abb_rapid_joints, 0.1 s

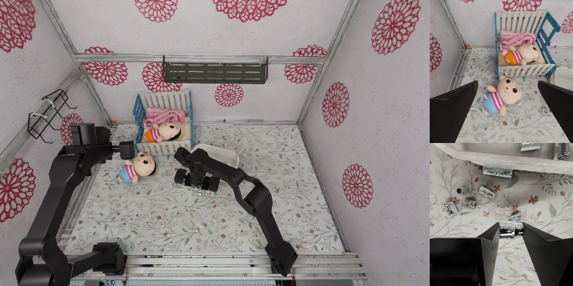R joints 47 123 100 -62 0 60, 296 13 52, 6 6 -100, -22 -97 -8, 26. L joints 0 69 75 -45 1 0, 348 303 287, 77 -1 -63, -1 -100 1, 86. Camera -126 -65 881, 63 0 -77, -1 -100 0
T_ROB_R: MoveAbsJ [47.0,122.7,100.3,-62.2,0.0,60.0], vmax, fine, tool0;
T_ROB_R: g_MoveTo 25.6;
T_ROB_L: MoveAbsJ [-0.1,68.8,74.8,-45.1,0.8,-0.1], vmax, fine, tool0;
T_ROB_L: g_MoveTo 86.0;

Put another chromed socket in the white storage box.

T_ROB_R: MoveAbsJ [43.0,126.0,113.4,-66.0,0.1,58.3], vmax, fine, tool0;
T_ROB_R: g_MoveTo 0.0;
